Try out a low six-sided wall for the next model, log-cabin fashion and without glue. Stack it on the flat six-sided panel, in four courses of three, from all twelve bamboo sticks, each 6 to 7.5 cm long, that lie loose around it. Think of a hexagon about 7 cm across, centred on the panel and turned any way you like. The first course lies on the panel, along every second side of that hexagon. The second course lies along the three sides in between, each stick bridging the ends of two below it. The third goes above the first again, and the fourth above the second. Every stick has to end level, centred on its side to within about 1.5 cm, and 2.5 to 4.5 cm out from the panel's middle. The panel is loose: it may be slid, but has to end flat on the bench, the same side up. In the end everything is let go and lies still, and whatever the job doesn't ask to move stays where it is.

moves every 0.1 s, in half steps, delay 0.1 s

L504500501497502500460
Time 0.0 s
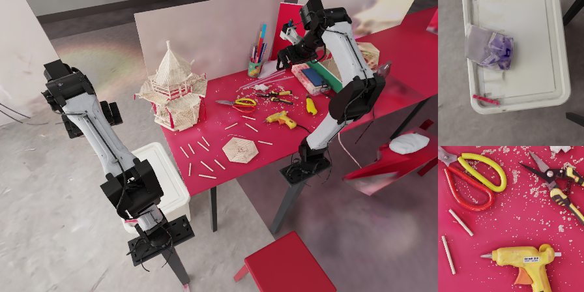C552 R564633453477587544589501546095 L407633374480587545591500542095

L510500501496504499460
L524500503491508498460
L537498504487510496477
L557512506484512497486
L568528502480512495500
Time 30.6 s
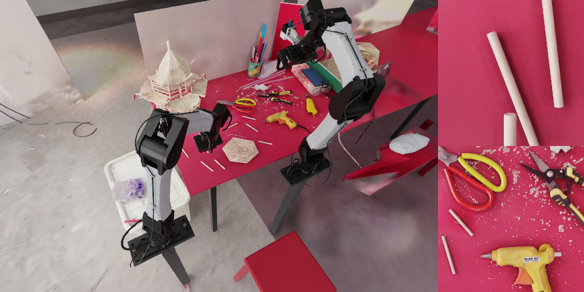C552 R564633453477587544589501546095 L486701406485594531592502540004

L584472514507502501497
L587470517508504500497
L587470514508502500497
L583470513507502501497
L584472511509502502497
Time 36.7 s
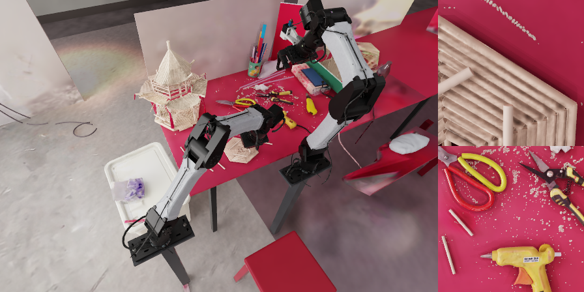C552 R564633453477587544589501546095 L530696411490592537595498530017

L432462495500476500500
L409488499499474501500
L405504501497476503500
L408504506501478501500
L418500510504480498500
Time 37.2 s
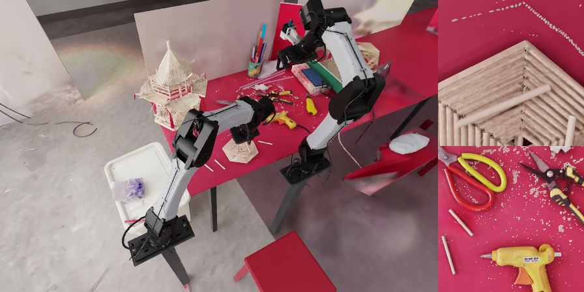C552 R564633453477587544589501546095 L515691410484593534590500544017

L414498509504480498500
L441494512506486497500
L440496513504486498500
L434500510503486497500
L418504507501484499500
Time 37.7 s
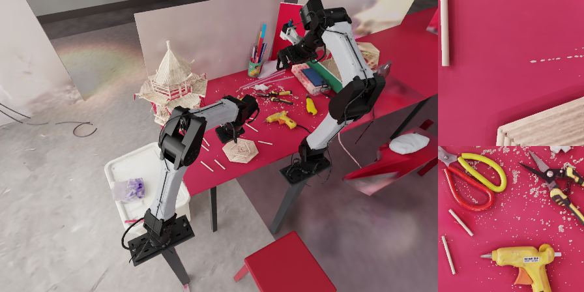C552 R564633453477587544589501546095 L501691410480592533585499553017

L407512508501478499500
L411518509503476497500
L442518507503484497500
L458534513501484499500
L470542519501484499500
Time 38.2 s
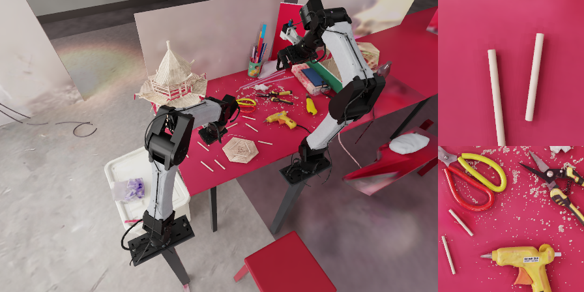C552 R564633453477587544589501546095 L485694411476592530577499564017

L474544517500484500500
L474558514496486502500
L478566510492490503500
L482568505492494503500
L485556502492496503500
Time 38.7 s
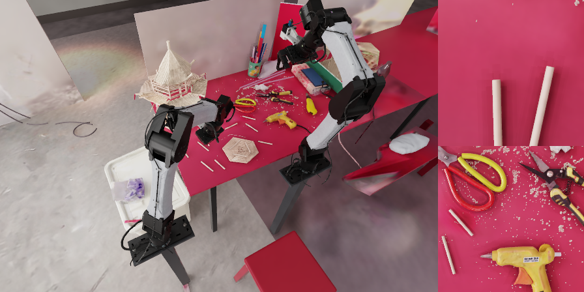C552 R564633453477587544589501546095 L482698415475592530572497569017

L486550501492498503500
L487546502493498502500
L486550501492498503500
L486552498492498503500
L487550496490500505500
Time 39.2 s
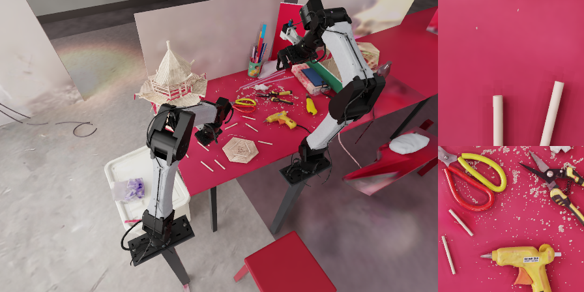C552 R564633453477587544589501546095 L481702416475592529571497570017

L488548495492500503500
L488546495492500503500
L490542493492500503500
L490540493492500503500
L491538492492500503500
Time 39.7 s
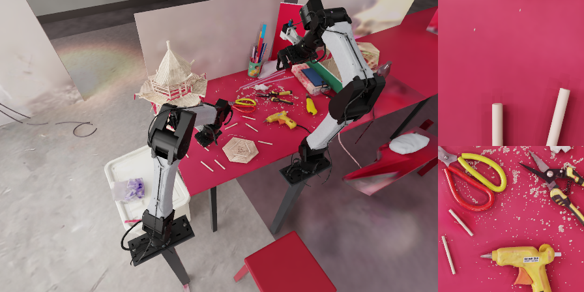C552 R564633453477587544589501546095 L481704416474592529571497571017

L490536491492500503500
L490536491492500503500
L490536491490500505500
L491530492492502503500
L494518495493502502500
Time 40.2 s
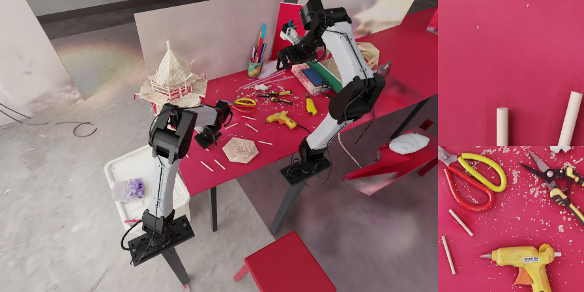C552 R564633453477587544589501546095 L480708416473593526570500571017

L497504497
hold
hold
L504502498
L504502498
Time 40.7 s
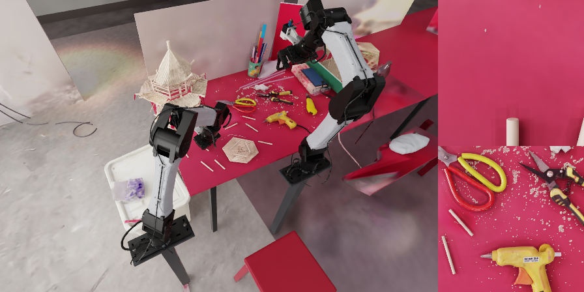C552 R564633453477587544589501546095 L479708416473593526571501571017

L504502498
L506502500500500497483
L506504500500500497483
L504504498500500497494
L504504498
L508492494
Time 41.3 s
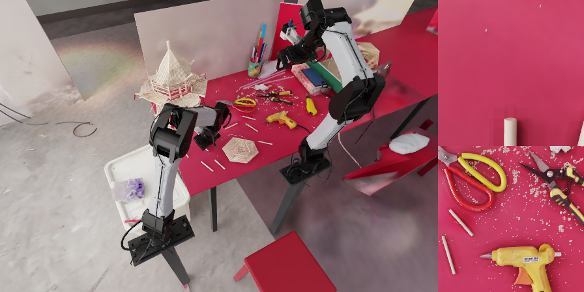C552 R564633453477587544589501546095 L479708415473593526571502570004

L511480491
L523456480499506499497
L535432473501510499497
L556426467501522499497
L571422475506532497497
L581432487508532497497
L586444494507532498497
L586454497507530498497
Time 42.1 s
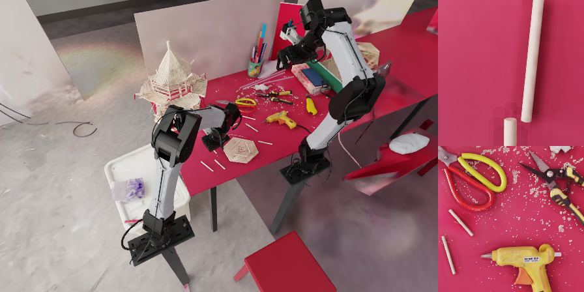C552 R564633453477587544589501546095 L492702409478594528582502557004

L586464497506530500497
L576478493503528503497
L565486494502524504497
L545488495502518504497
L537488498503520503497
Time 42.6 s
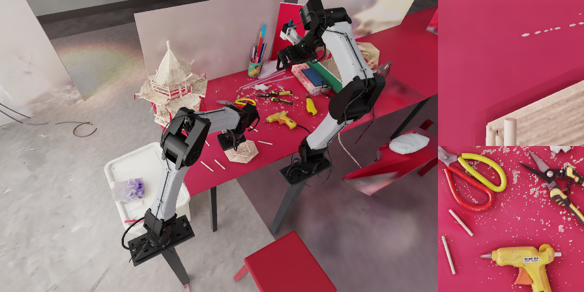C552 R564633453477587544589501546095 L508700408485593532591500542004

L533488500503522503497
L530490503504524501497
L526496504504518501497
L517500508506512500497
L510506507506508500497
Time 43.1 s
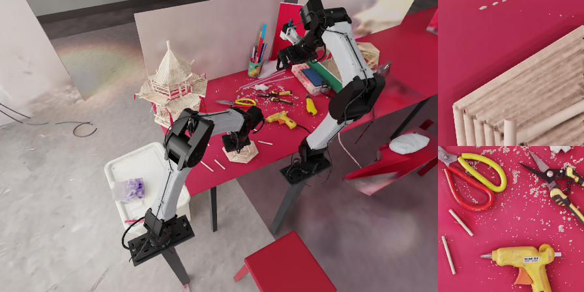C552 R564633453477587544589501546095 L511701407487594533595502532004

L506506505504504501497
L504506504
L506506505
L506504505
L504502504
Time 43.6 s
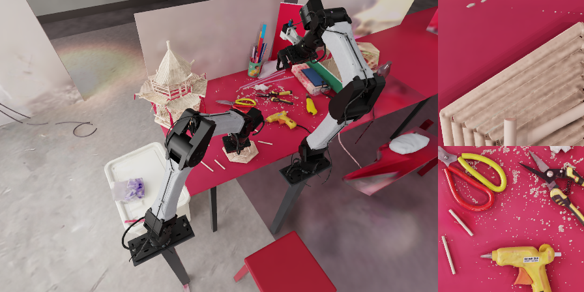C552 R564633453477587544589501546095 L512703407488594533595502531004

L503500503
L503496503
L503494503
L503494503
L503494503
L503494503
L503494503
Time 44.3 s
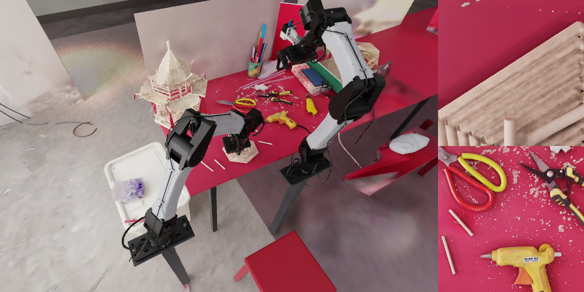C552 R564633453477587544589501546095 L512704407488594533595501530004

L500494503
L499496504
L497496506
L497496506
L499496504
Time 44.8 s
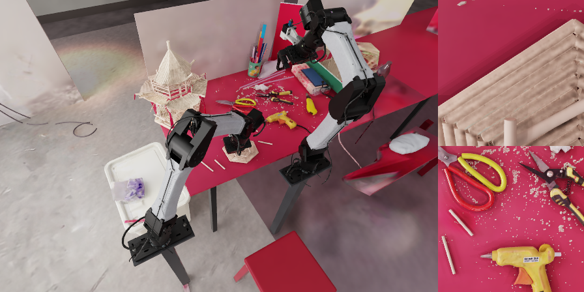C552 R564633453477587544589501546095 L512704407488593534595502530004

L500496503
hold
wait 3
L501498501501500499527
L501498501501500499527
L501498501501500499519
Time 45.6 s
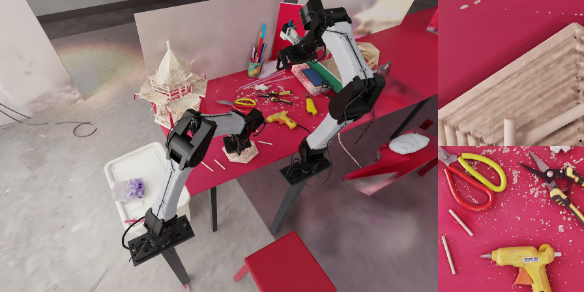C552 R564633453477587544589501546095 L512704407487593534595502530020

hold
L500482500
L499466501503500497500
L499440501
L496418502504498496500
L479414500507494495500
L459424495508492494500
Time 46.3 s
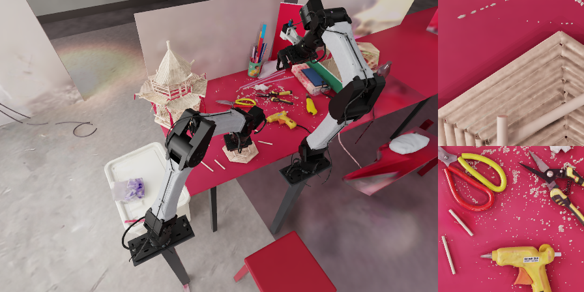C552 R564633453477587544589501546095 L513697408489592536595500530029

L431450487506488497500
L404478484500484500500
L406494485499484501500
L412494490500486500500
L416490492503490497500
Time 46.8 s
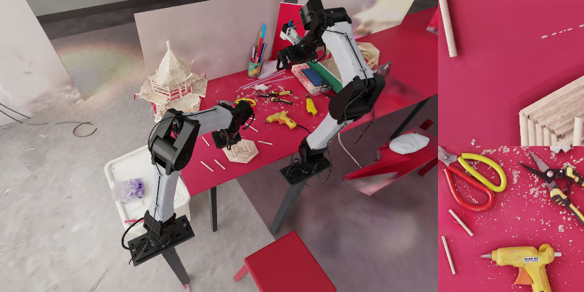C552 R564633453477587544589501546095 L498693405485593535592501538029

L415486493506490497500
L412486493506490497500
L415486493504490496500
L418490493504490496500
L416500492504490496500
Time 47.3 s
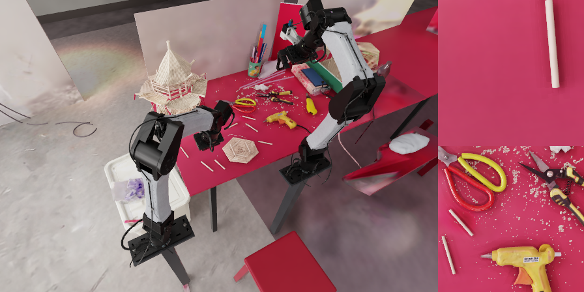C552 R564633453477587544589501546095 L482693404482592534589501545029

L419510491504490496500
L434512492503492494500
L446524503503494494500
L459532509501494493500
L468534512501496493500
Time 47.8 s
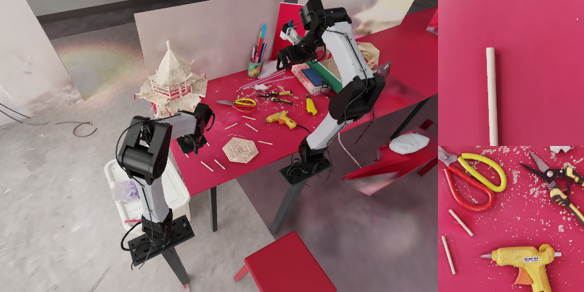C552 R564633453477587544589501546095 L465697402478592533584502554029

L478538512500496494500
L489544512497498494500
L493548507494500495500
L497538503494500495500
L497530500497500494500
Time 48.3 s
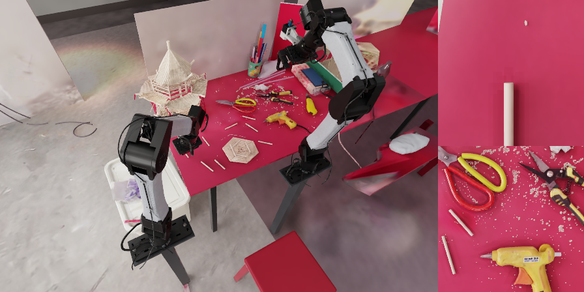C552 R564633453477587544589501546095 L461702405477592532583501556029

L499528499497500494500
L496530499496500496500
L494534497494500495500
L496530496494500495500
L500526494494500495500
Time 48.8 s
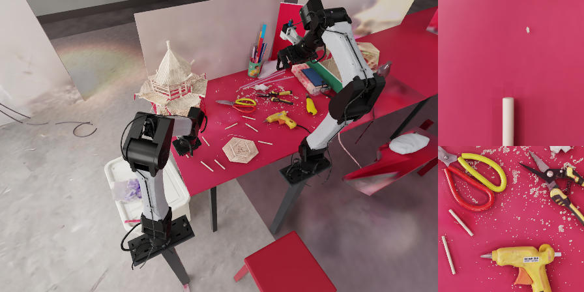C552 R564633453477587544589501546095 L460705407477592532583501556029

L501526493496500496500
L502524491496500496500
L502520491497502494500
L501516490497500494500
L501514490496500496500
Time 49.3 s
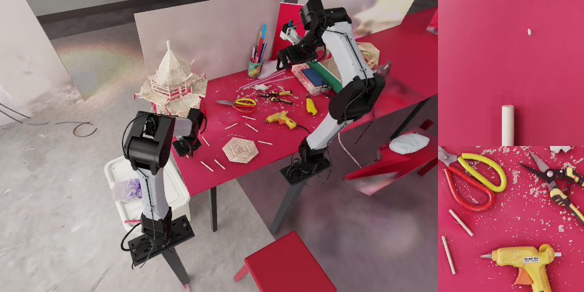C552 R564633453477587544589501546095 L460707407477592532583501556029

L502512491496500496500
L502512491496500496500
L501512493496500496500
L498510493
L498508496
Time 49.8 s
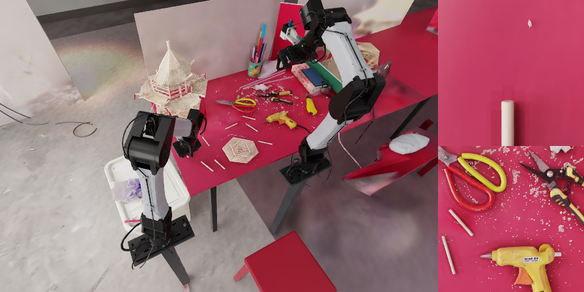C552 R564633453477587544589501546095 L460708406478593531583501556029

L498506496
L498506496
L498504496499500499470
L498504496499500499470
L501504496499500499488
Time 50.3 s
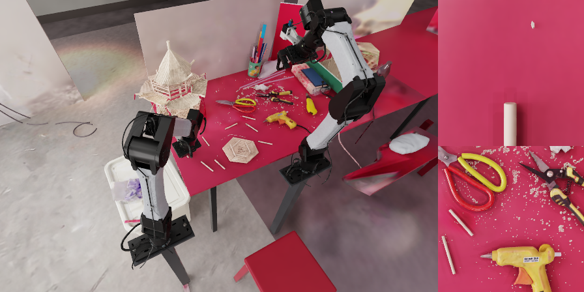C552 R564633453477587544589501546095 L460708406479593531583501556004

L503504494
L505494491
L506484487
L520456472499512499497
L532428459499522499497
L542418465500536500497
L551422482503546500497
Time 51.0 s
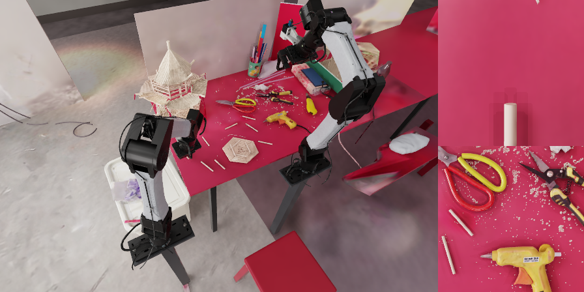C552 R564633453477587544589501546095 L463702402482593531587500550004

L565452491501552501497
L578470497500554503497
L594472504503554500497
L600470512506552500497
L580474516506540500497
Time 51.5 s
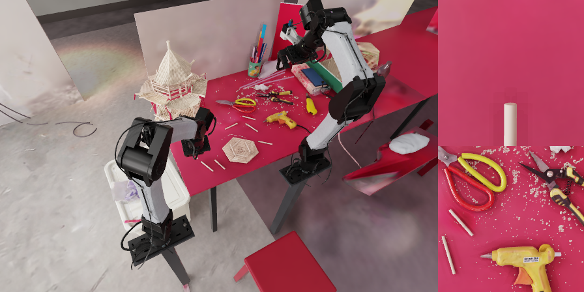C552 R564633453477587544589501546095 L477699400493594534598501520004

L583480516506538500497
L587482514506540500497
L580480516506534500497
L587476517507538498497
L590476519507538498497
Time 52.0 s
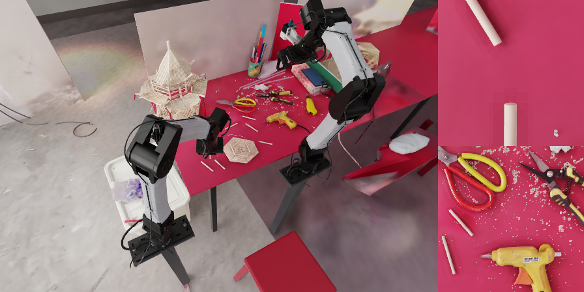C552 R564633453477587544589501546095 L491699400500594534600501496004

L579476517507534498497
L587478514506538497497
L590478511506540497497
L581478511506536497497
L590480508506538497497
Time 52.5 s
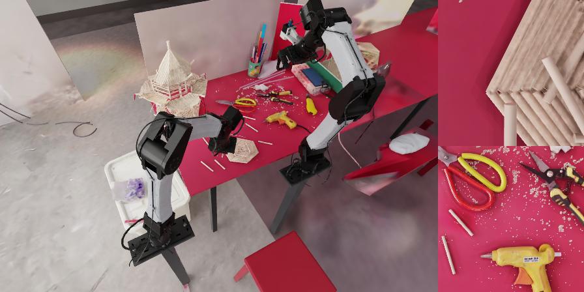C552 R564633453477587544589501546095 L504699402507594533597501476004

L590480508504540498497
L578480509504536498497
L575480506504540498497
L565480502504542498497
L555480504504536498497
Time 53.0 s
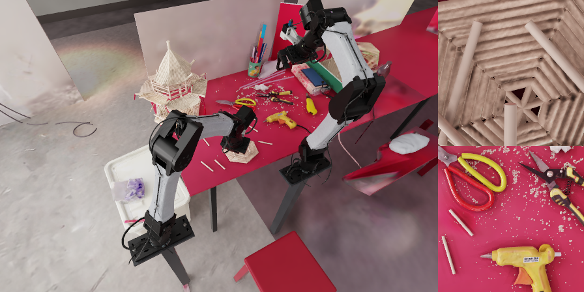C552 R564633453477587544589501546095 L519699403516594531588501453004

L548490500503538497497
L540498501503540497497
L534500501503536497497
L532500507506526497497
L529494510507518495497
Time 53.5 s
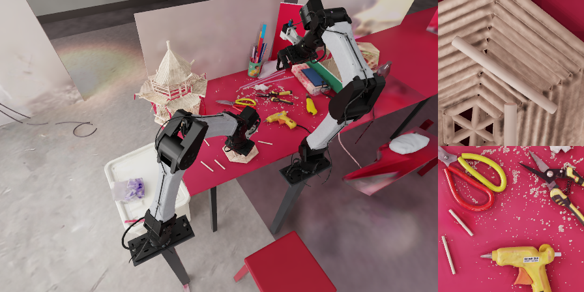C552 R564633453477587544589501546095 L523702401520595525578500437004

L526494513508512494497
L523492513508508494497
L523494510505506494497
L520500507505504494497
L516502506504504496497
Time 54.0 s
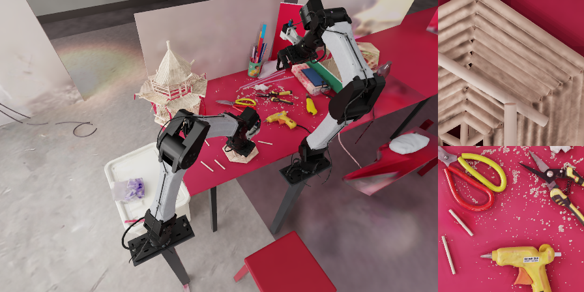C552 R564633453477587544589501546095 L524703402522594525574501433004

L516500506504504496497
L514496505504504496497
L516494503
L514494502
L514494502
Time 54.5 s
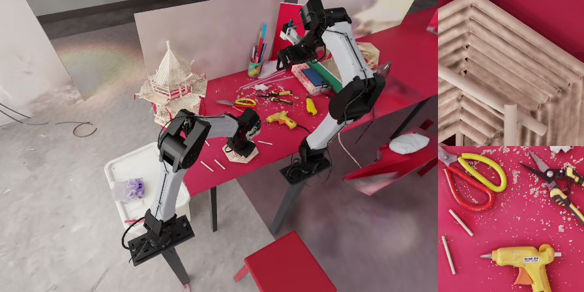C552 R564633453477587544589501546095 L525704402523594526574500433004

L513494501
L511494502
L507496504
L506496503
L504496501
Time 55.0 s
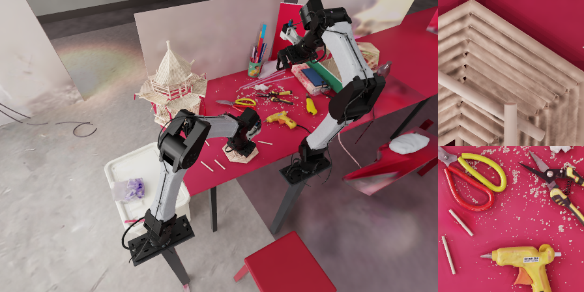C552 R564633453477587544589501546095 L525704403524593527574500432004

L504496501
L503498500
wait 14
R500500500500500500460 L500498503500498500530
R500500500500500500460 L500498503500498500530
R500500500500500500460 L500500503500498500521
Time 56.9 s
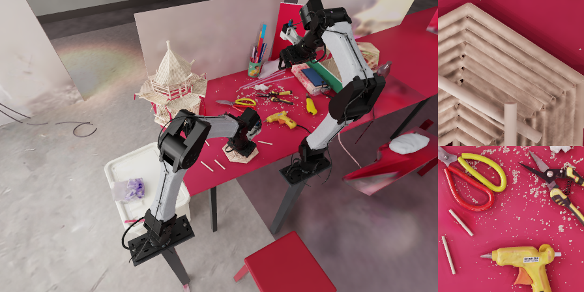C552 R564633453477587544589501546056 L526703403524593527573500432032

R500500500500500500478
R500500500500500500487 L499490501
L500478500
L499450499
L496426496
